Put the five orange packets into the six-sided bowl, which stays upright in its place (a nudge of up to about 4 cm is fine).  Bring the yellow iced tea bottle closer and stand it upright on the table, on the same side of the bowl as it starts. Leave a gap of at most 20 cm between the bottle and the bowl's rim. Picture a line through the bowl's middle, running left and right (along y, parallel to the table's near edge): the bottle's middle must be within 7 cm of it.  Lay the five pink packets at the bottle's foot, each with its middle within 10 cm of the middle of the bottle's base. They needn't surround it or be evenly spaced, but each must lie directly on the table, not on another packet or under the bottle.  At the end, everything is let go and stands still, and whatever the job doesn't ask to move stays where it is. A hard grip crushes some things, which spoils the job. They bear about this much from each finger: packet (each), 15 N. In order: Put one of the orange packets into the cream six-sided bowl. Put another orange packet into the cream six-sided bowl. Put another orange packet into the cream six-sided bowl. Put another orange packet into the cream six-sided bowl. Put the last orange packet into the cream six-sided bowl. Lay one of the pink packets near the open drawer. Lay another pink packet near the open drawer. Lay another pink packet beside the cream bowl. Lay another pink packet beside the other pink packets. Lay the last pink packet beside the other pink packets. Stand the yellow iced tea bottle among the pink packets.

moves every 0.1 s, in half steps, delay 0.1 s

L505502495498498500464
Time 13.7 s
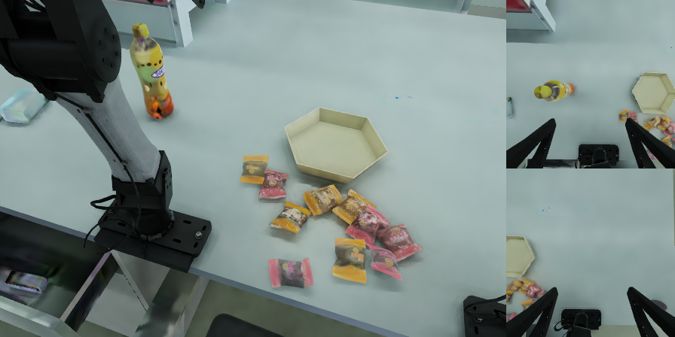C547 R633561353514589543595500470094 L466562410514589544596499471095

L508504492496498499464
L528530471487492499481
L545558450479484499500
L561598429471478501500
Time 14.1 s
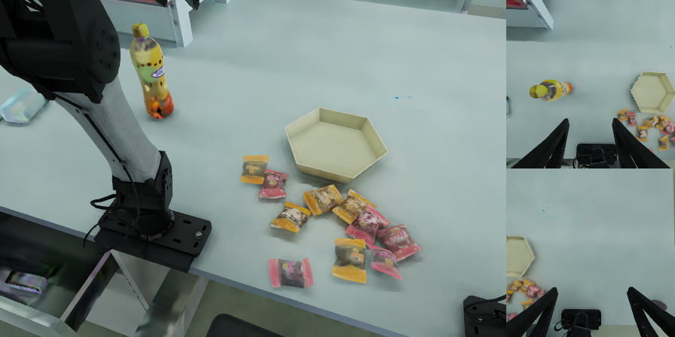C547 R633561353514589543595500470094 L468563410514589543596499471059

L562614425471470501500
L560630426474462502500
L560640434474458502500
L563640437476456504500
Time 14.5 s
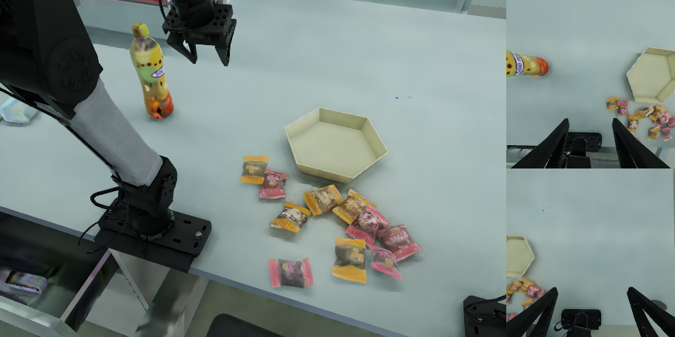C547 R633561353514589543595500470094 L481587394509597522597496477059

L566636441478454503500
L571622444478454503500
L571616444479454505500
L561594454483458504500
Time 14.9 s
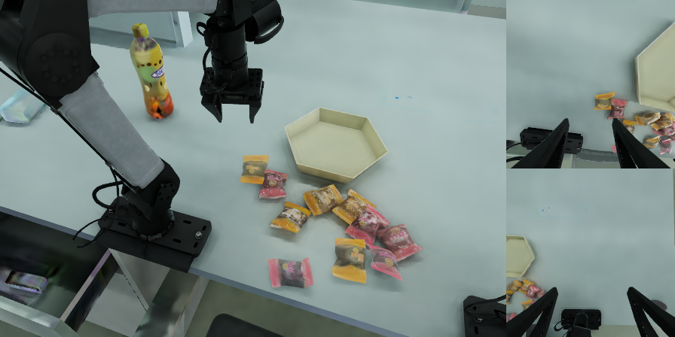C547 R633561353514589543595500470094 L493610382502600508600499492059

L550580459484462502500
L529556476490470500500
L516540488494478499500
L504524493498488499500
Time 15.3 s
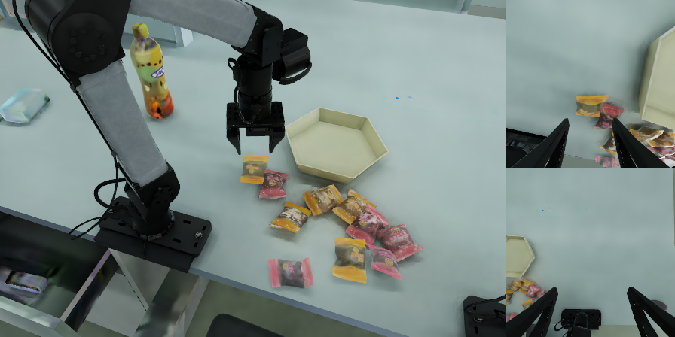C547 R633561353514589543595500470094 L500623376499600501600501505059

L499514494498492500500
L494508493497496503500
L492504492495496503500
L489504490495498505500
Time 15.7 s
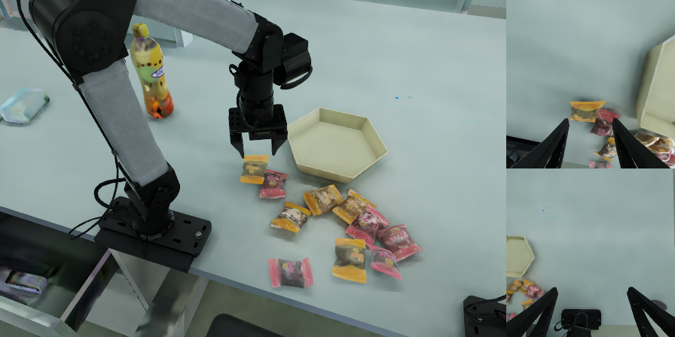C547 R633561353514589543595500470094 L502624376502600502600498509059

L489504488495498505500
L489504488495498505500
L487504489495498505500
L487502491495500505500
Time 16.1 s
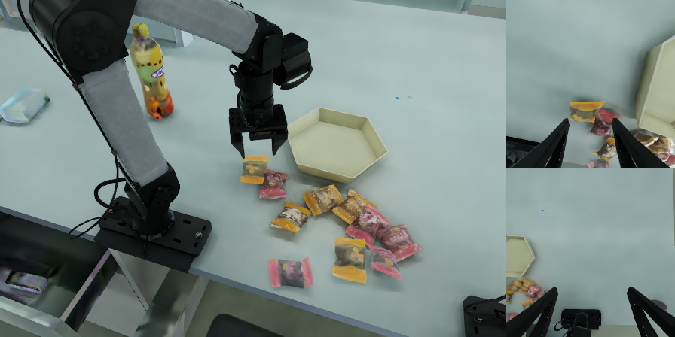C547 R633561353514589543595500470094 L502625376502600502599498510059

L490502492495500505500
L495500495
hold
hold
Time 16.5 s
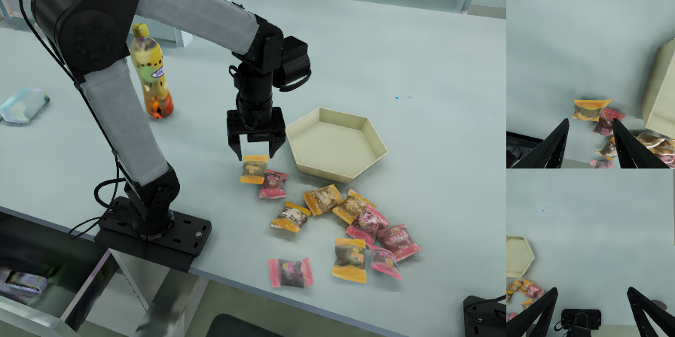C547 R633561353514589543595500470094 L500625375499600499599501510059

L503498503
L503498503
L503498503
L505498503
L505498503
L503498503
L503498503
L503498503
L504508501
L504518501
L504536501501502498495
L500552498500502500495
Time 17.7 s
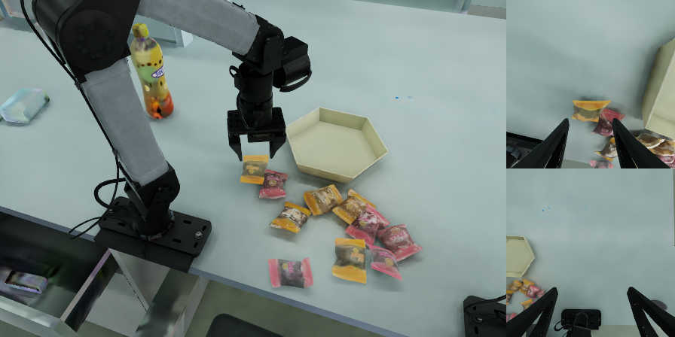C547 R633561353514589543595500470094 L501626375499600500599501510059

L497554495500502500495
L500548498500500500495
L504532499501502498495
L502522500501500498495
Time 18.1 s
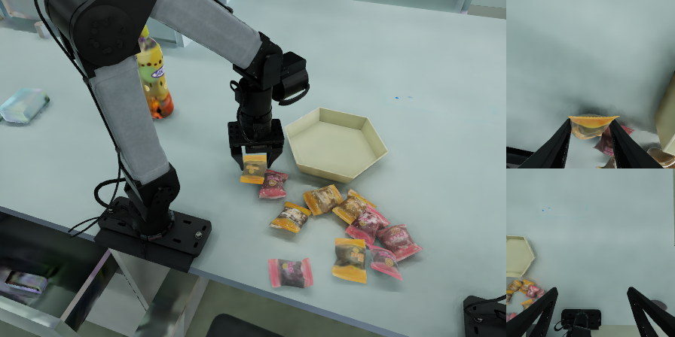C547 R633561353514589543595500470094 L500633375499600499599501510051

L500514498502500500495
L497512497500500500495
L495510495500502500495
L492510494499500502495
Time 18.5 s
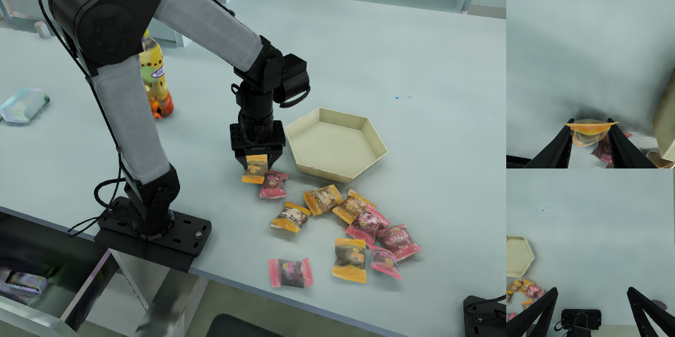C547 R633561353514589543595500470094 L501634376500600500600500510045

L492508494499500502495
L497504497500500502495
L498504499500500500495
L498502499500500500495
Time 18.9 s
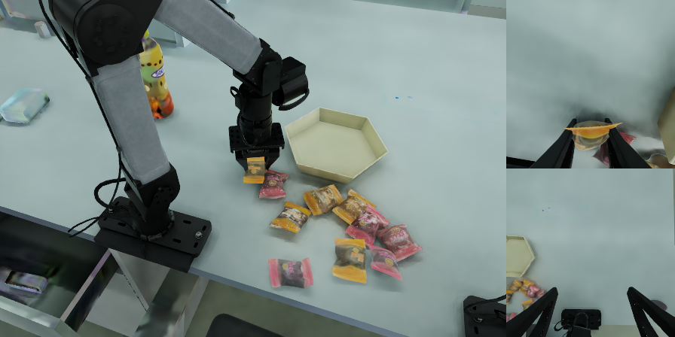C547 R633561353514589543595500470094 L501635375500600500600500510038

L498500500500500500495
L500498500500500500495
L500498502500500500495
L500498502500500500495
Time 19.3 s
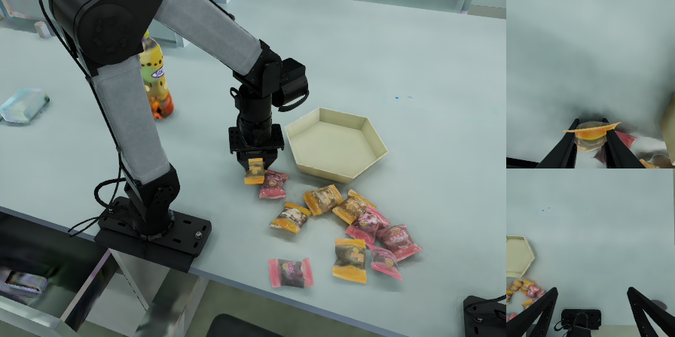C547 R633561353514589543595500470094 L501635375500600500600500510031

L500500500500500500495
L500500500500500500495
L500498500500500500495
L500498500500500500509
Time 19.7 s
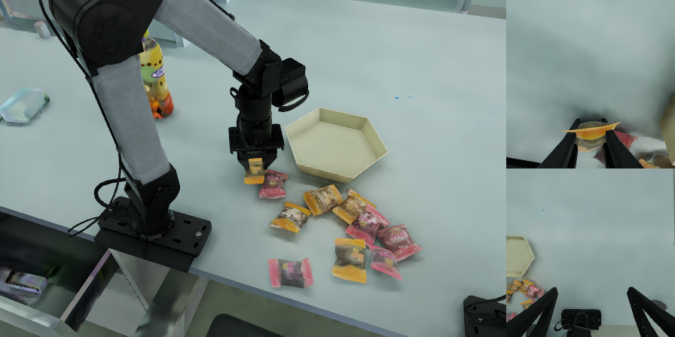C547 R633561353514589543595500470094 L501635375500600500600500510030

hold
hold
hold
L500474500
L500448500
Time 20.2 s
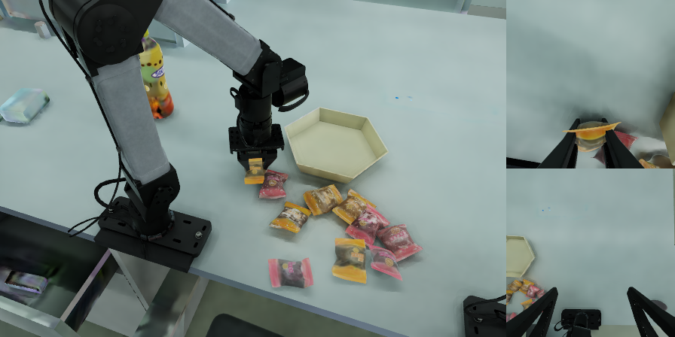C547 R633561353514589543595500470094 L500635375499600500600501510030

L505404505500498500500
L511372510
L533384527500482500500
L546414538497466503500
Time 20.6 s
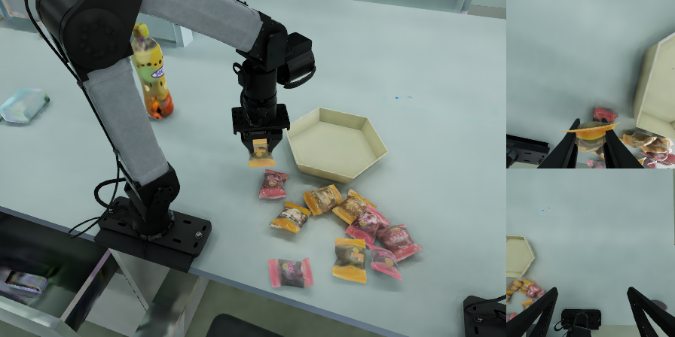C547 R633561353514589543595500470094 L504621377502600501599498510030

L572460559494446508500
L593492576492432508500
L605504585493424506500
L608502589497422503500
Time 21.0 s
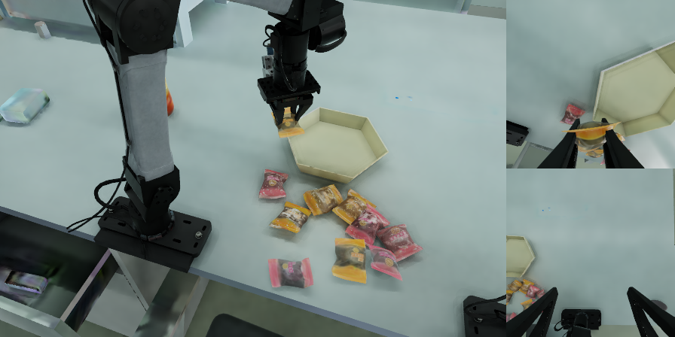C547 R633561353514589543595500470094 L519614389500600500594500533030

L580514567499434502500
L555532546499448502500
L516562517495466505500
L506580507497478505500
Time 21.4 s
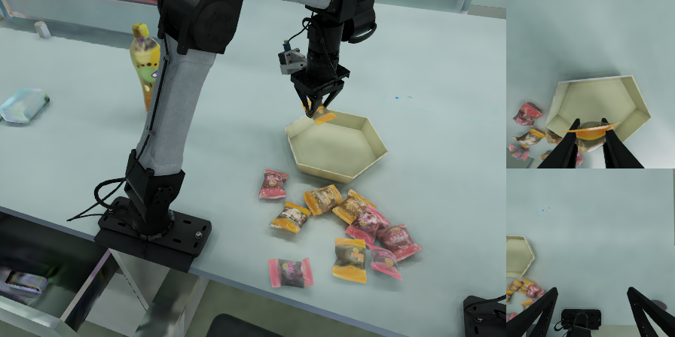C547 R633561353514589543595500470094 L533618400500600500581500559030

L503580505500488500500
L503576505502492500500
L506554509503496497500
L509536510
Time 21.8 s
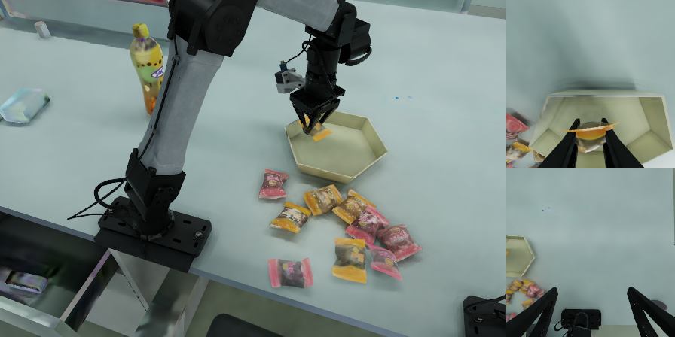C547 R633561353514589543595500470094 L532629399498600498577503563030

L506520509
L504514507
L500514502
L498514500
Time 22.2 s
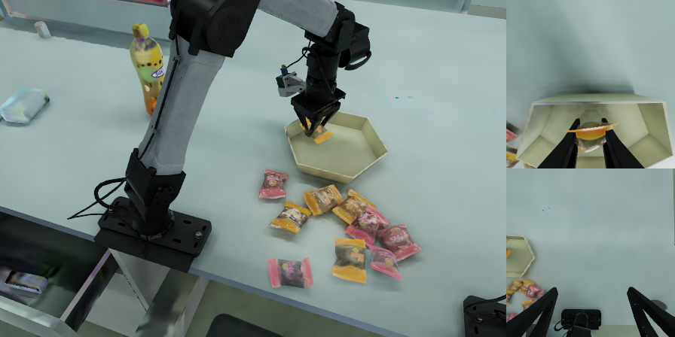C547 R633561353514589543595500470094 L533631400500600500577500563030

L496514501
L496514499
L496512499
L496508499
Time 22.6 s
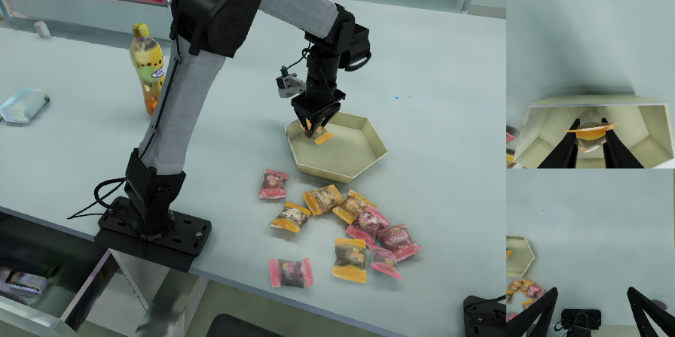C547 R633561353514589543595500470094 L533632400500600500577500564030

hold
hold
hold
hold
L499498502500500500514
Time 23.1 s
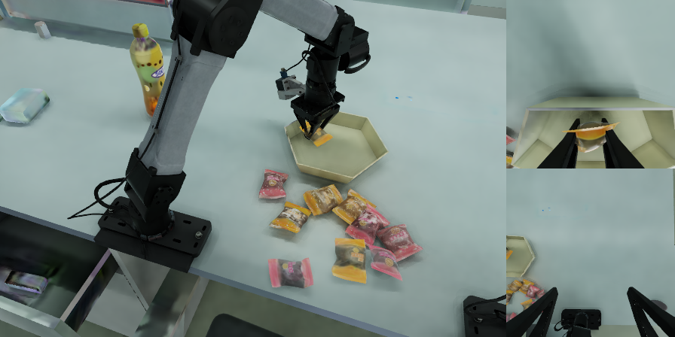C547 R633561353514589543595500470094 L533632400499600499577501564030

L499498502500500500514
L498500500500500500509
L499498502
hold
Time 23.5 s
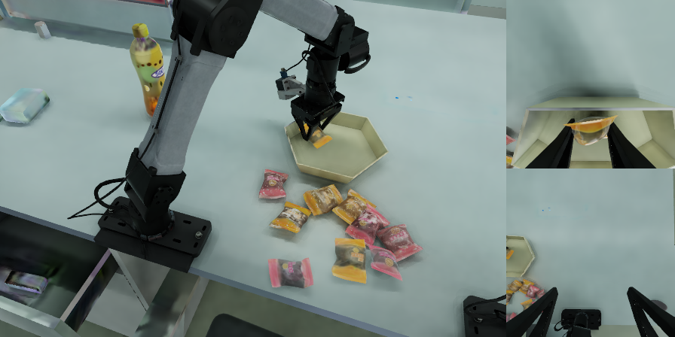C547 R633561353514589543595500470094 L533632400499600499577501564043

hold
L500472500
L500444500
L502402500
L504368499
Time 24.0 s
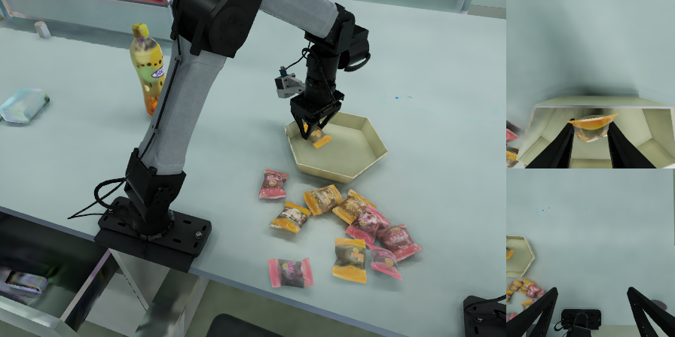C547 R633561353514589543595500470094 L533630400498600499577502564044

L502382467502510500500
L497406431500520500500
L496442375499536502500
L507464336499552502500
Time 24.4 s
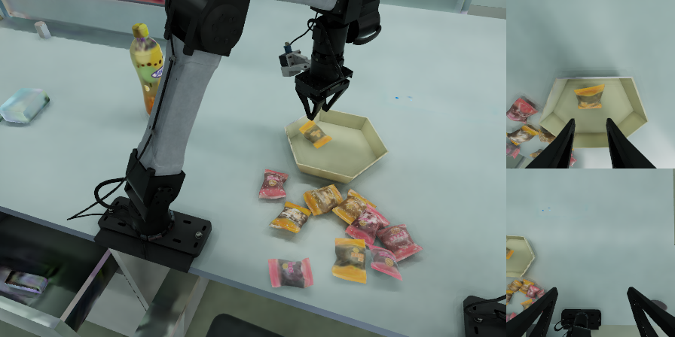C547 R633561353514589543595500470094 L534617397499600500579501561044

L513476316498560500500
L517476319501562496500
L519478326501560494500
L522478328502560491500
